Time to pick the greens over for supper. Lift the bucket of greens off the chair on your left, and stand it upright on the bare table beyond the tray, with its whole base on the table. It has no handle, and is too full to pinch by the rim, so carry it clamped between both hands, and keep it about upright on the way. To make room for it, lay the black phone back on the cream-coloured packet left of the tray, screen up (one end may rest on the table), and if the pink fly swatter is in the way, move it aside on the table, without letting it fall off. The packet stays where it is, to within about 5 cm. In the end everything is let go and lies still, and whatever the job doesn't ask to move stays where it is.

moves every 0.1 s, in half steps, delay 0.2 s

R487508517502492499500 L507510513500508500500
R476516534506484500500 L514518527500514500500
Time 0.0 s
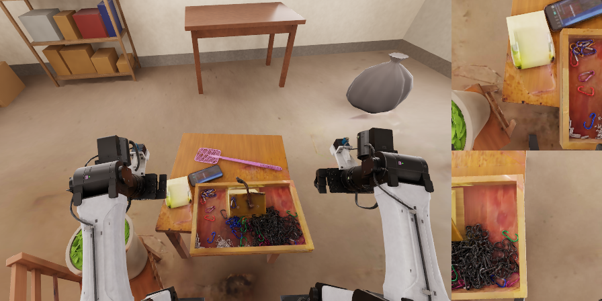C547 R580627340499588547600501500095 L442625335498588548600499505094

R462526556508474499494 L522530543500524500500
R450532569511466500494 L528536556502530499500
R449528573511466502500 L528534556502532499500
R446526574514464504495 L531532559504534499500
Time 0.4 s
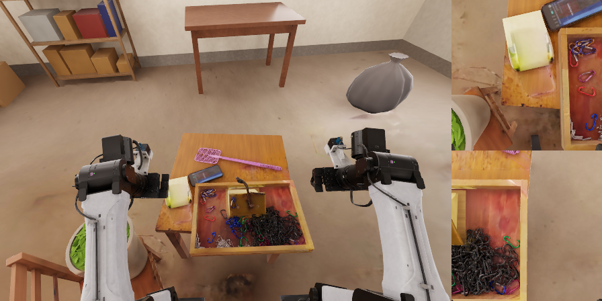C547 R576630346496587548600500509090 L443629339501589546600500498094

R443524578516462503495 L533532563506536498500
R441524574516462503500 L534532560505536496500
R440526576518462502495 L536534559505538496500
R440526576518460502495 L537534561506538498500
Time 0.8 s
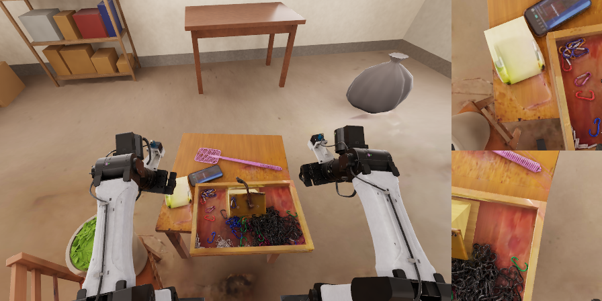C547 R570635357487585551597500525085 L447635347508589545599500483094

R439524574516460503500 L538534559506538498500
R437524575516460503495 L538536559505538496500
R436522576517460505495 L538536561503538497500
R436516571518460504500 L538532559505538496500
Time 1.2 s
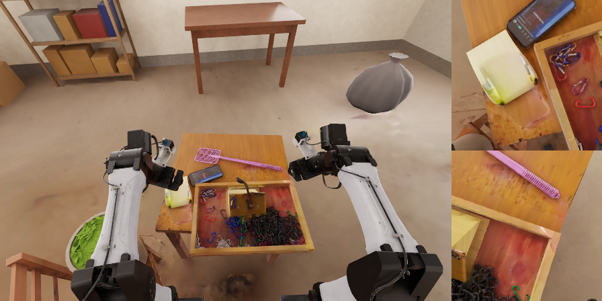C547 R563641368479583552591498540079 L451641356515589544594500467094

R435512574520458503495 L540528560505538496500
R434506578523458505495 L539520563509540497500
R434504576523458505500 L538516561509538497500
R434506576521458505500 L538520561509538495500
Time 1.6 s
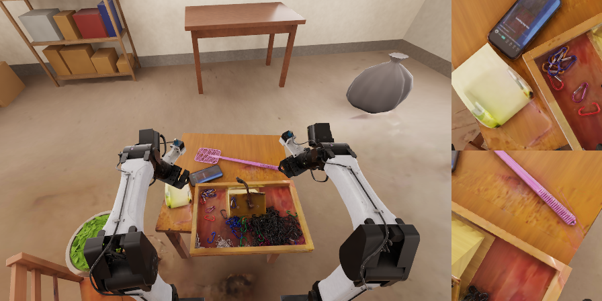C547 R555648378470580552583496555072 L455649364523589539588499452094

R433508575521458505500 L540522560507540495500
R434506572519458506500 L540522558506538494500
R431510569518458504491 L541524557506540494500
R429510570518456504491 L543526555504540494500
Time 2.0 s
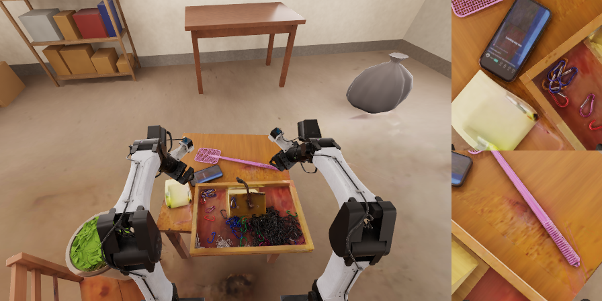C547 R548652390460576551573492568072 L459655373529589535578499438094

R431512563517458505500 L541526551504538494500
R431518563517458505500 L542530547502538493500
R432522560515458505500 L542534542498538494500
R431524558515458505500 L542536542497538492500
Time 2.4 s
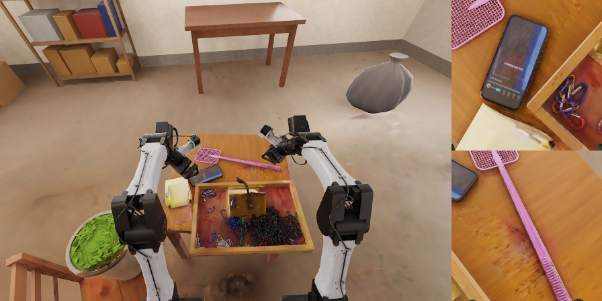C547 R540656402452573549560487579064 L463660384534588533567502425094

R431534552510460505492 L543544538495538493500
R432544543508460504492 L545552531495536493500
R433552539506462504500 L544556529494534494500
R447542517501470504500 L537540515493526492500
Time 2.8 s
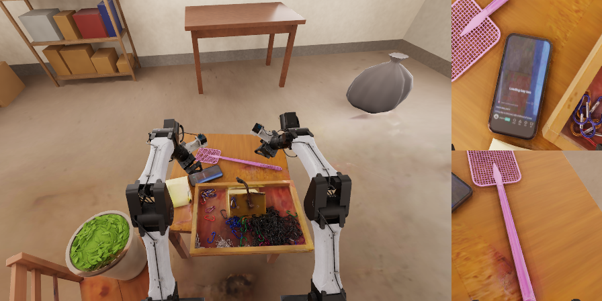C547 R533661414444569546546479586056 L467667394539588528554503416094

R453552504498478505500 L535546509493520492500
R456556496496482506500 L532550499493514492500
R456556503498486507500 L531552504493512492500
R458558506500486506500 L531554508495510491500
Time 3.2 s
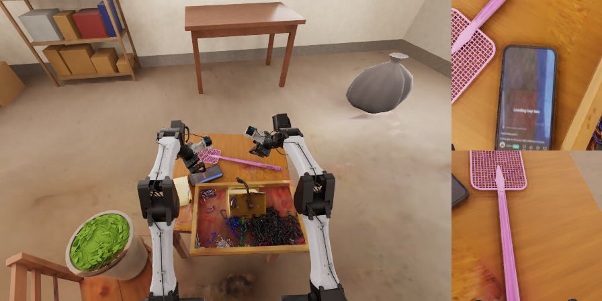C547 R528669418440568542537478590056 L470674398541588523545502411094

R465544504499488504500 L525544506495508491500
R470536500499490504500 L523534505497506492500
R472530499500492506500 L520524503497506492500
R473524501500492506500 L522526503497506492500
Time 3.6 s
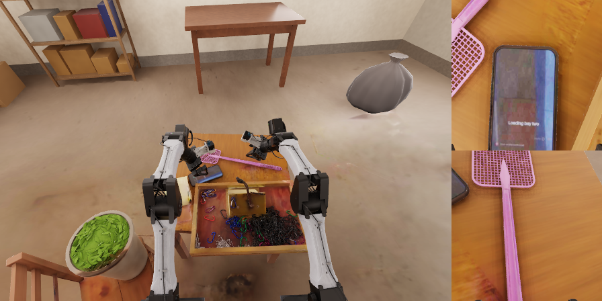C547 R525677420439569540535478591056 L472681399542588521543501410094

R473530497498494505500 L521530499495506493500
R475534494496494506500 L521530499495504493500
R475534494496494506500 L521526499495504493500
R476536493496494506500 L518530498495504493500
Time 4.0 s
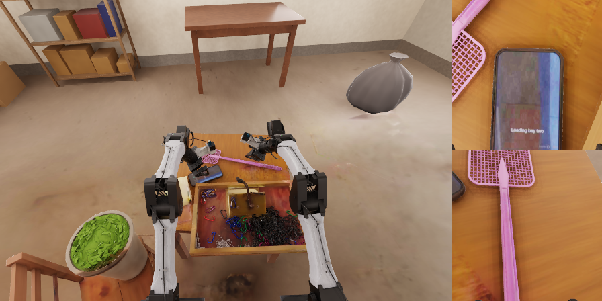C547 R524678421439567541534476591056 L473683401542588522542502409094

R476538492493494505500 L517532494493504492500
R477536489493494505500 L516530492493502492500
R477530489493494505500 L516526490493502492500
R479524488493494505500 L516522490491504493500
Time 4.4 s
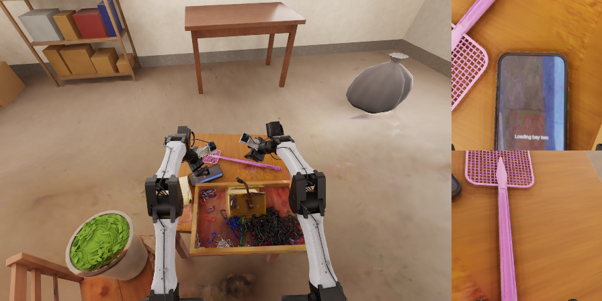C547 R523680422438567541534475591056 L473684402542588523542503409094

R481522490493494505500 L516514490493504492500
R483522489493494505500 L516510492495504493500
R481520490493494505500 L516510490493502492500
R481516490495494504500 L515510488493502492500
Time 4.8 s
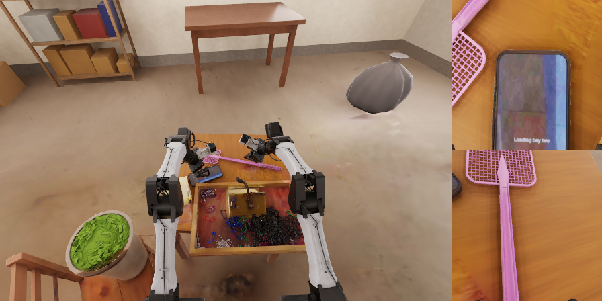C547 R523681422438567541534476591056 L473686402542588522542503409094

R481512490496494506500 L515508488493502492500
R481512490496496506500 L515508488493504492500
R481512490496494506500 L515508488493504492500
R483512487493494505500 L515508488493504492500
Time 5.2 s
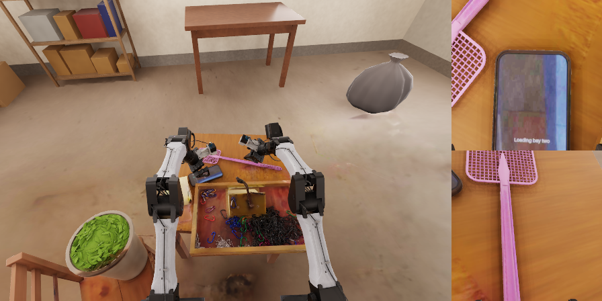C547 R523682422438567541534476591056 L473686402542588522542503409094

R481508488493494505500 L515508488493502492500
R483508489496496506500 L515508488493502492500
R481508490496494506500 L514508491494502494500
R481510488496494506500 L513508489494502494500
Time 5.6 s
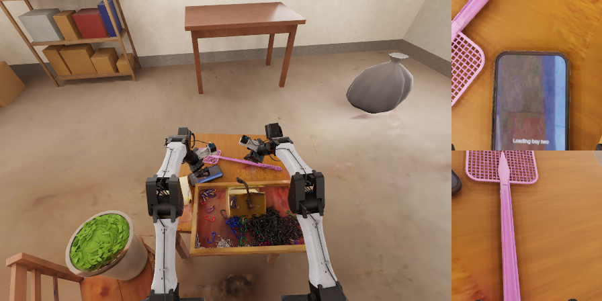C547 R523682422438567541534476591056 L474686402543588522542502409094

R481506488495494504500 L511508490494502496500
R483506489495494504500 L511508490494502496500
R483506487496494506500 L511510490494502496500
R481506490496496506500 L511508490494502496500
R481506490496496506500 L511510490494502496500
R481506488493494505500 L509508490494502496500
R483506487493494505500 L511510490494502496500
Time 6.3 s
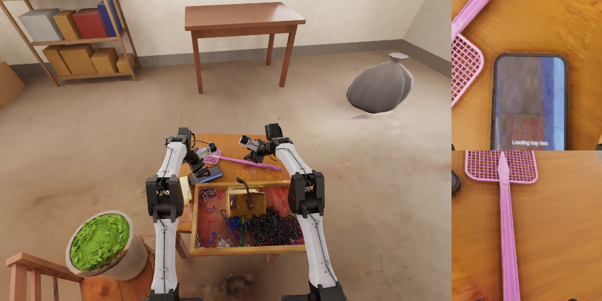C547 R523683422438567541534475591056 L474686402543588522542502409094

R483506487493494505500 L509508490494502496500
R483508487493494505500 L509508490494502496500
R483508487495496504500 L509508490494502496500
R481508488496494506500 L511508490494502496500
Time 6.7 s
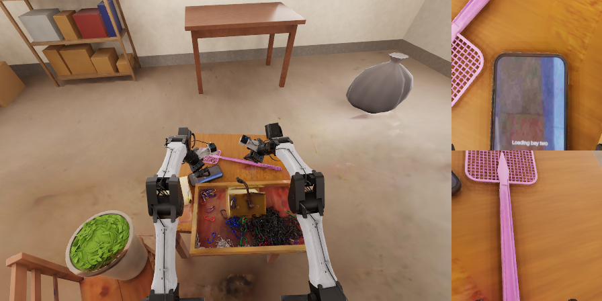C547 R523682422438567541534476591056 L474686402543588522542502409094

R481508490496494506500 L511510490494502496500
R481506490496494506500 L509508490494502496500
R481506490496496506500 L507510491494502496500
R481506490496496506500 L507510491494502496500
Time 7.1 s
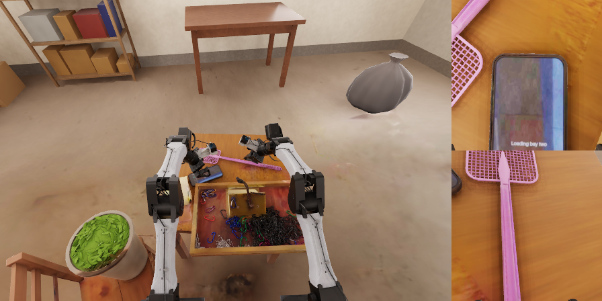C547 R523683422438568541534476591056 L474686401544587521541502409094

R481506490496494506500 L506508492494502496500
R483506487493494505500 L506508494
R483506487493494505500 L506506494
R483506487496494506500 L505504496
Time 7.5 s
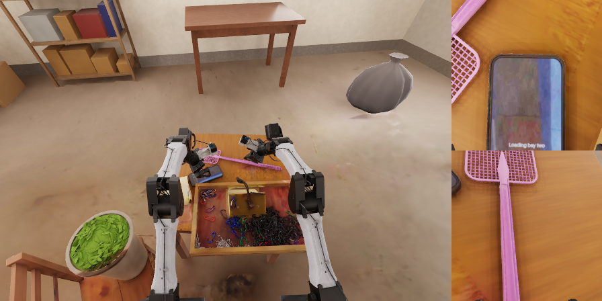C547 R523683422438567541534476591056 L475687401544587520541500409094

R481508488496494506500 L505500496
R483510487496496506500 L505500496
R481508488496494506500 L505500496
R483506487495494504500 L505500496
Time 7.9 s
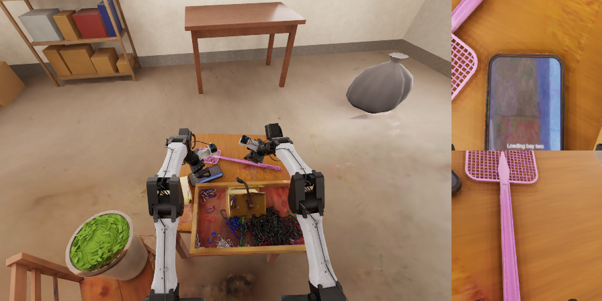C547 R523683422438567541534476591056 L475687401544587520541500409094

R481496490496496506500 L505502496
R481496490496494506500 L505502496
R482518496496496506490 L511518502500502494500
R482540502496498506490 L520536508501502491500
R479560505496498506491 L523554511500504489500
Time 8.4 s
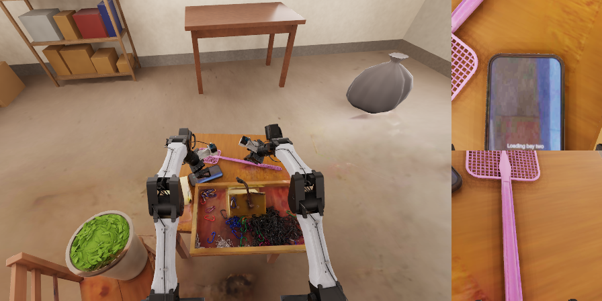C547 R523684422438568540534476591052 L475687401544587520541500409094

R479576505496498506495 L526566512500504489500
R477576500493498505500 L520564510501504491500
R475568496493498505500 L517556505502502493500
R475558496495498504500 L513544506502502495500
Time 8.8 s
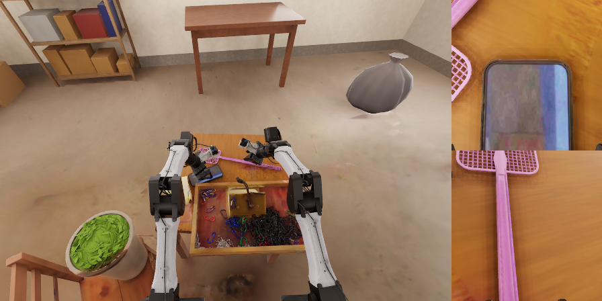C547 R523691424438567541534476591043 L477695402547586520540499408094

R477556495495498504500 L511538507
R477558495495498504500 L510540503
R479562495492498503500 L510548499
R482552491492498503500 L508544493494500496500
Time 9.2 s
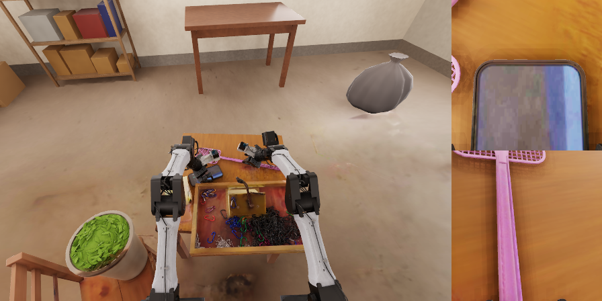C547 R521696425438566542534475591043 L478699404548585522540502408094

R483540489492498503500 L508542487492500496500
R485534488492500503460 L505540485491500499465
R486534486490500501460 L505540483489500500465
R486534486490498501480 L499534490492500503481
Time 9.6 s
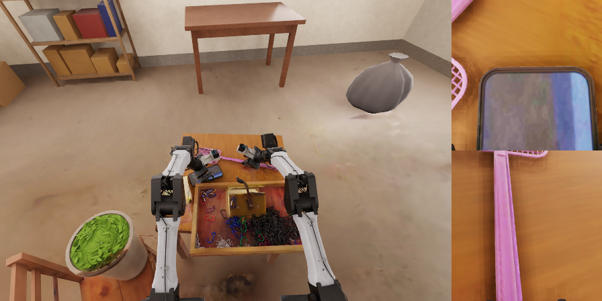C547 R520699425437566542534475591021 L479700404550583523539502408079

R486534484490498501484 L498530488492500503482
R488532483490498501484 L498528488492500503482
R488534483490498501484 L496528489492500503490
R488514485490498501490 L500504494492500503490
R491496486490498501490 L506480498492500503490
R496466489488502502490 L507442502492494503490
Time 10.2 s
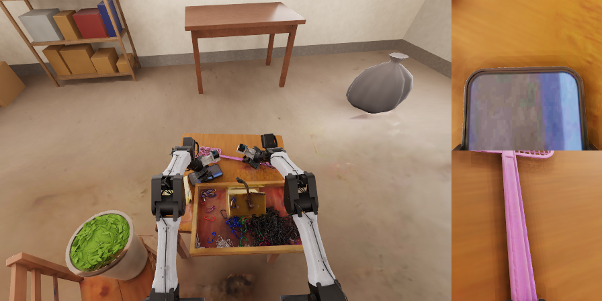C547 R520699426437565543534474590017 L479700404550583523539501408079

R502436493490506501490 L510406503494488502490
R515418499492514503490 L502378499497474499490
R529410503494520502490 L497370497499462498490
R523422500496518501490 L493400492497468499490
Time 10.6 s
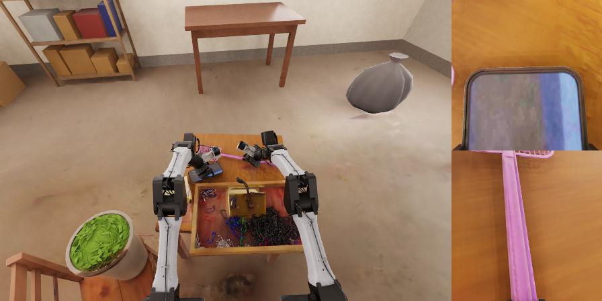C547 R521694426438567542536477590017 L480693406549584523543500409079

R514424504501512504490 L493410498504478501490
R507436502503508503490 L498426505508488499490
R502452499 L499438504508494499490
R499458498 L499440504508496499490
